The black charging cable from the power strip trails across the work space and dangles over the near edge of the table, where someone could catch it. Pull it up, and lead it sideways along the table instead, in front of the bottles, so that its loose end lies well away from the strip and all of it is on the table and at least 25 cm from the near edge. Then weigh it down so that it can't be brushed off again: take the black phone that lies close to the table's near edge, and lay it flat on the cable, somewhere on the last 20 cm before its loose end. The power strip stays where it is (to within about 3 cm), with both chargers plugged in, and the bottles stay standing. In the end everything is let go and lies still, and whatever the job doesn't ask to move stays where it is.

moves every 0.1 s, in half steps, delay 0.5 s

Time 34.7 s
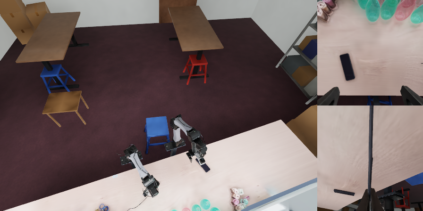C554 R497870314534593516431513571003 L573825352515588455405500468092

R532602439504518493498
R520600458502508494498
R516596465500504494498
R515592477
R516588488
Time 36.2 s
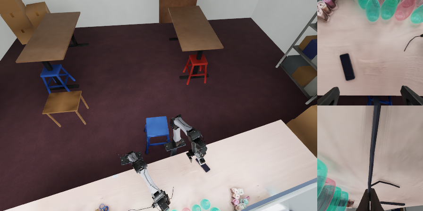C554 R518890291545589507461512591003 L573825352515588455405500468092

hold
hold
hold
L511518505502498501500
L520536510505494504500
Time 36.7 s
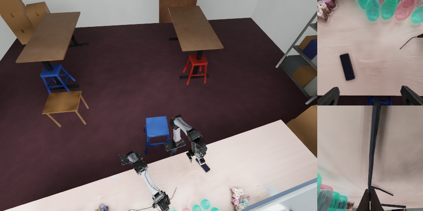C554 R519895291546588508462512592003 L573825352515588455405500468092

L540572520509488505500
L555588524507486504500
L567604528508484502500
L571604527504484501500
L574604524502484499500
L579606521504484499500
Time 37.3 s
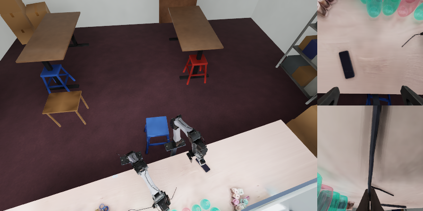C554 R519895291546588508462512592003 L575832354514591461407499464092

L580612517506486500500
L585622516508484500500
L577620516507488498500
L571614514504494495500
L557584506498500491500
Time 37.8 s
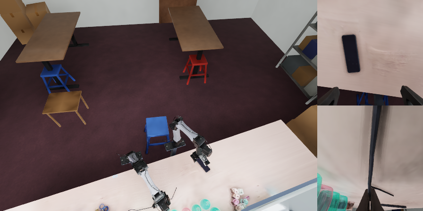C554 R519895291546588508462512592003 L586855363513596473413498451092

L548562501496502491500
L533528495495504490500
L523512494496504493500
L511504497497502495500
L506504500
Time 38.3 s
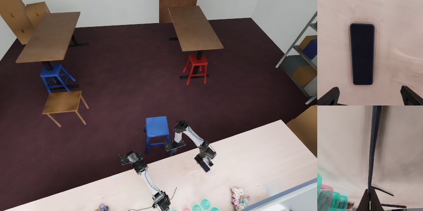C554 R519895291546588508462512592003 L598881369509598482419497442092

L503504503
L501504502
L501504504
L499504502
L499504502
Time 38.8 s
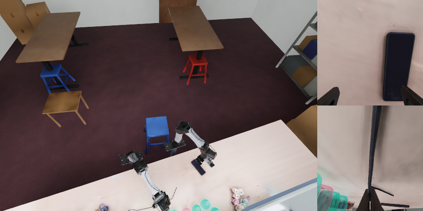C554 R519895291546588508462512592003 L602886368513597480418499442092

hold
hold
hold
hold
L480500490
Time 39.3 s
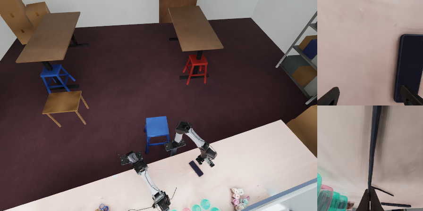C554 R519895291546588508462512592003 L603886368514597480418500443092

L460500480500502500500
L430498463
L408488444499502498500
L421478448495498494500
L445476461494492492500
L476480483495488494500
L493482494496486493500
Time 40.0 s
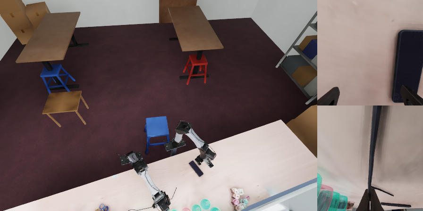C554 R519895291546588508462512592003 L599889367511598481417499444092

L501482496496490493500
L501482496496492493500
L502480494495494494500
L502480494495496494500
L502484494495498494500
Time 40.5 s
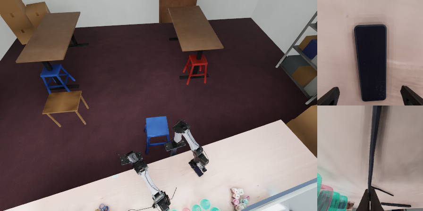C554 R519895291546588508462512592003 L585889360509598481415498448092

L501490496
L501496498
hold
hold
hold
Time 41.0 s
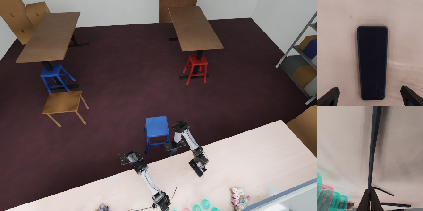C554 R519895291546588508462512592003 L585888360512597480416499445092

L503514490500500500494
L506530481500500500494
L506542479502498501493
L505556483
L504554493
L504550495
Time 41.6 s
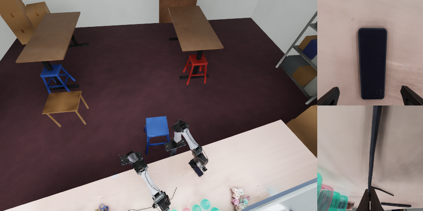C554 R519895291546588508462512592003 L585887359513597480417500445091

L503544497
L502544499
L500534500
L500526500
L500520500
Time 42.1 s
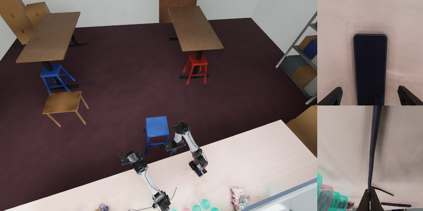C554 R519895291546588508462512592003 L586893356514597479417500444084

L499520502
L496520505
L496520505505500504500
L496516505
L497510503
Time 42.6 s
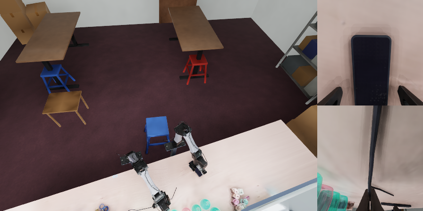C554 R519895291546588508462512592003 L587896356515597479417500444084

L499504502
hold
hold
L499502502499500502460
L500500500499500502460
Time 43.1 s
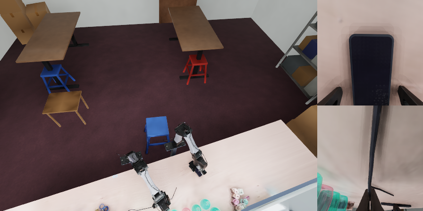C554 R519895291546588508462512592003 L587898356514597480417500444084

L500500500499500502480
L500500500500500500491
L500500500500500500491
L500500500500500500491
L500478500
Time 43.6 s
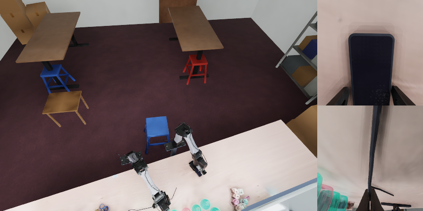C554 R519895291546588508462512592003 L586898356514597480417500444059

L500454500
L500422500
L503390497
L506400493495502496490
L503426497495502496490
L496458505
L494472507
L498470501
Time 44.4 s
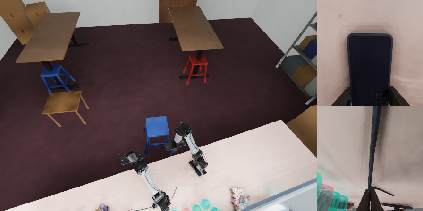C554 R519895291546588508462512592003 L586896357512598483417500444053

L503468497495502496490
L506468493493502496490
L507472492493502496490
L504486495
hold
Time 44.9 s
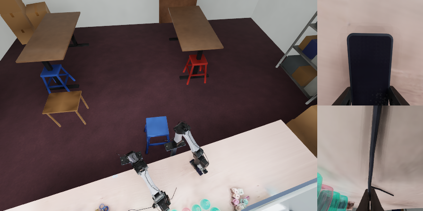C554 R519895291546588508462512592003 L586889356512598483417500444053

hold
hold
hold
hold
hold
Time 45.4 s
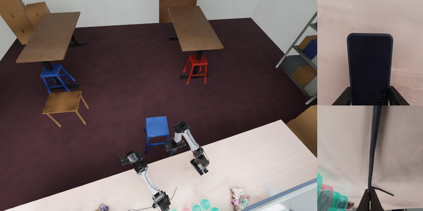C554 R519895291546588508462512592003 L587884356514597480417500444053

L482502484500498500490
L465502469500494500490
L432502441500488500490
L409502420500482500490
L396502405501474498490
L397508404504466499490
L396514405507460498490
L397516410507458496490
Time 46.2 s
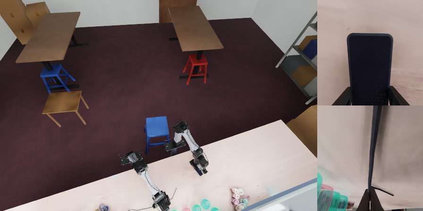C554 R519895291546588508462512592003 L583884353513597480416499445053

L398514412506456493490
L400514413506458493490
L409522420507458492490
L417532428509462492490
L441560454511468491490
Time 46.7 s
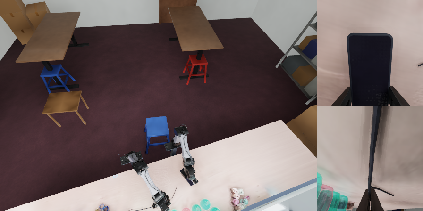C554 R519895291546588508462512592003 L556883330512597478419497441053

L460580474512476489490
L485582496512482489490
L498572499508486488490
L504554495501490488490
L506548495499492487490
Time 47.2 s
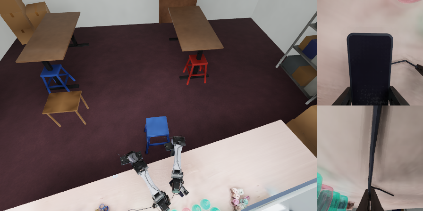C554 R519895291546588508462512592003 L535883310513597478428494431053

L505546497501494488490
L505544504503494488490
L506542508505496489490
L506538508505496489490
L508538509505496489490
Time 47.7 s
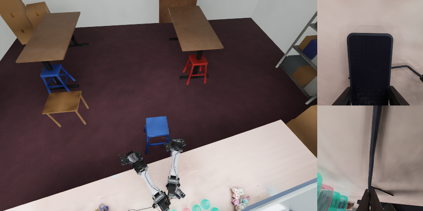C554 R519895291546588508462512592003 L531892308514598484433498426053

L507538510505496489490
L505534510505496491490
L505522506504496493490
L504506499
L505502497
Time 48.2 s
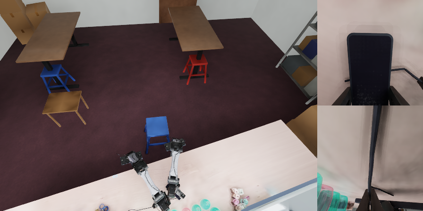C554 R519895291546588508462512592003 L531894307515597483434497425053

L502502499
hold
hold
hold
L502502501500500500528
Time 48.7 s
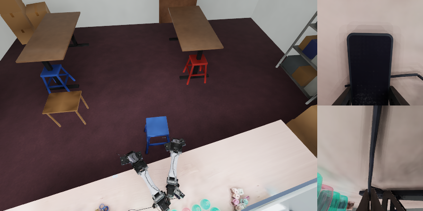C554 R519895291546588508462512592003 L531898309519597485435502424053

L500502500500502500528
R500496500500500500526 L500486500500502500519
R500496500500500500526 L500470500
R500480500500500500518 L500448500
R499466502 L501430502
R498444501 L505394518
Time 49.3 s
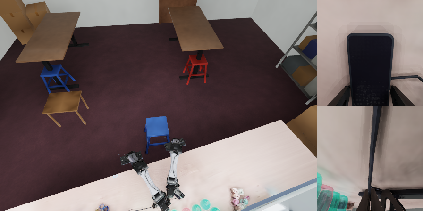C554 R519895291546588508462512592003 L532898308520597485435502424071

R491430508 L509366534
R475400522 L512352574
R460376538 L517352613
R434366568 L520382626
R415352584 L518420626510502503500
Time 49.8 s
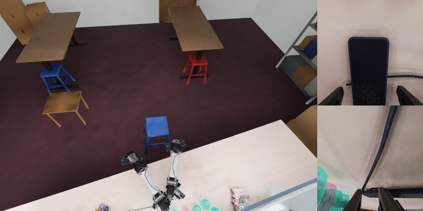C554 R520893290547588506462514591027 L532895307521597486435503424080

R411370585 L512460589512502501500
R419402579 L506484560512502501500
R447448553 L503492540510502503500
R466478540505498504500 L503490534507504504500
R479488529506498502500 L501490534505504504500
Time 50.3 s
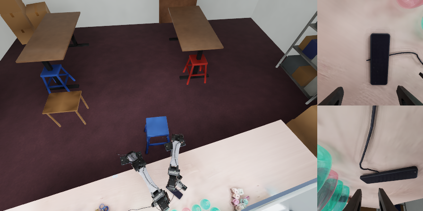C554 R516880294545589508462512592027 L534871318521596480435498424080

R482486526 L501490532505502504500
R483482522 L500488527503502503500
R483480522 L497488516
R486478519 L497494510
R490480514 L497502503
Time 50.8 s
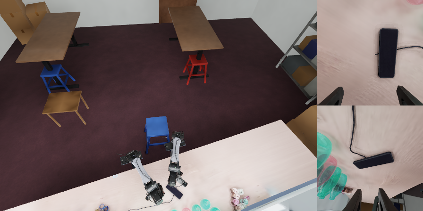C554 R507867302546589506463514592027 L535869323521596483436500424080

R496488507 L498504501
R499498504
R501504502
R504504501
R504504501
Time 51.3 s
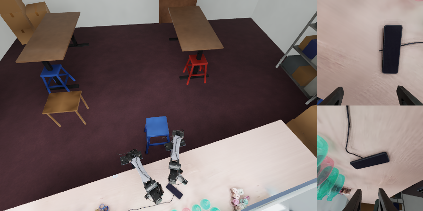C554 R505866304545589507462512592027 L535867327520597484435501424080

R502504499
R502504499
R502504499
R502504499
R501504498
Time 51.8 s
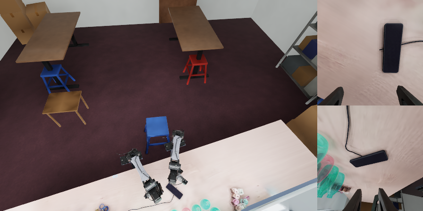C554 R504864305546589507462512592027 L535868327520597484435501424080

R501504498
R502504499
R502504499
R502504499
R501504498
R501504498
R501504498
R501504498
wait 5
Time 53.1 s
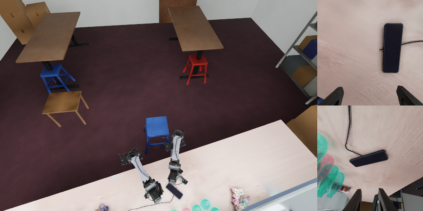C554 R504864305546588507462512592027 L535868327520597484435501424080

hold
hold
hold
hold
hold
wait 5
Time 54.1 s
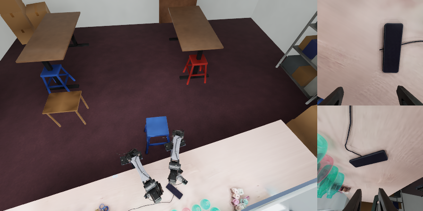C554 R504865305546588508462512592027 L535868327520597484435501424080

done
